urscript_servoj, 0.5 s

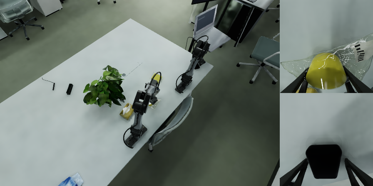R joints -81 101 57 -46 0 -47, 44 -614 13, 0 1 -100, -56 -83 0, 91. L joints -69 105 66 -50 0 21, 116 29 30, 0 -2 -100, -100 0 0, 74. Camera -266 579 1314, 34 -37 -86, -74 -68 0
servoj([-1.4186, 1.7663, 0.9948, -0.8049, 0.0038, -0.8257]) # right
rq_move(6) # right
servoj([-1.1967, 1.8397, 1.1586, -0.8721, 0.0069, 0.3671]) # left
rq_move(53) # left

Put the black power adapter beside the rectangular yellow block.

servoj([-1.4149, 1.7800, 1.0159, -0.8210, 0.0024, -0.8475]) # right
rq_move(75) # right
servoj([-1.1993, 1.8413, 1.1562, -0.8721, 0.0064, 0.3663]) # left
rq_move(0) # left
